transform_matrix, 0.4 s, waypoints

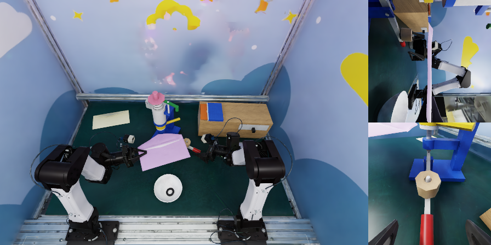R 370 -150 67, 39 86 -33, 91 -41 4, 88. L 289 116 146, 23 -97 -1, -1 -1 100, 2. Camera -131 -47 880, 63 -2 -77, -1 -100 2
right matrix: 0.099 0.913 0.395 0.370 0.319 -0.405 0.857 -0.150 0.942 0.041 -0.332 0.067; gripper: 0.088
left matrix: 0.973 -0.011 0.230 0.289 0.229 -0.012 -0.973 0.116 0.014 1.000 -0.009 0.146; gripper: 0.002

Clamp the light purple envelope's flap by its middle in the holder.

right matrix: 0.115 0.918 0.379 0.379 0.318 -0.396 0.862 -0.141 0.941 0.021 -0.337 0.048; gripper: 0.085
left matrix: 0.974 -0.010 0.228 0.289 0.228 -0.012 -0.974 0.116 0.013 1.000 -0.009 0.146; gripper: 0.000
